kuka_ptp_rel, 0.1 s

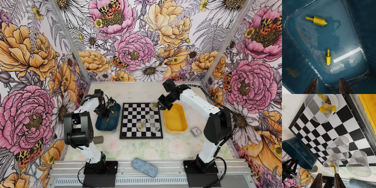R joints 27 104 92 -59 -23 67, 338 -61 171, 9 47 -88, -58 -69 -43, 20. L joints 5 99 69 -55 4 35, 326 321 79, 10 -6 -99, -51 -86 0, 32. Camera -126 68 879, 64 -1 -77, -1 -100 1

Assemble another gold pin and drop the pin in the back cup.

R: PTP_REL {A1 2.95, A2 -2.42, A3 -3.17, A4 2.24, A5 2.84, A6 0.76}
R: GRIP(20.7)
L: GRIP(32.2)
